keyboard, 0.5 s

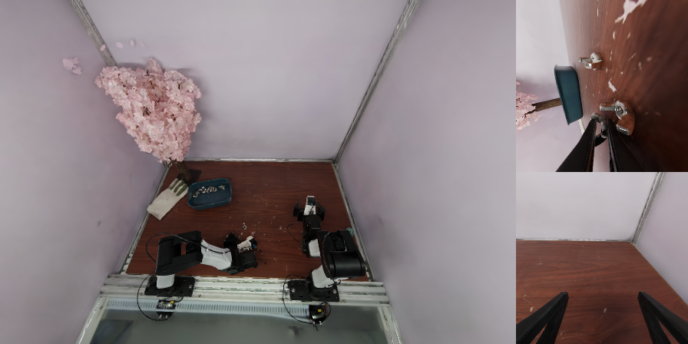R 245 820 456, 16 22 96, 99 -7 -15, 93. L -145 914 324, -19 47 86, 11 88 -45, 17. Camera 930, -1 77 63, 100 1 0

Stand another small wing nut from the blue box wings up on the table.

L> d3 r40 s20 k1 q1 l1 x1
